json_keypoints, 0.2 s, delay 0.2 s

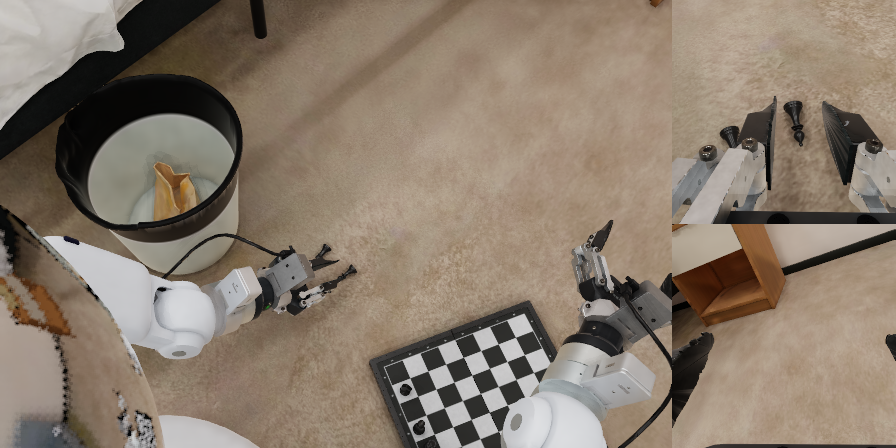R 669 -69 315, 96 23 -16, 16 -92 -37, 101. L 450 256 54, 84 -19 -51, -30 -94 -15, 29. Camera 122 -76 1142, 32 32 -89, 71 -70 0
{"right": {"points": [553.8, -96.0, 333.9, 659.7, -13.3, 337.2, 678.6, -124.2, 292.7]}, "left": {"points": [349.5, 278.4, 115.8, 442.5, 232.7, 50.5, 457.4, 279.3, 57.9]}}

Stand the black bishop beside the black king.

{"left": {"points": [352.1, 273.3, 98.1, 450.5, 232.1, 37.8, 458.5, 281.6, 37.8]}}
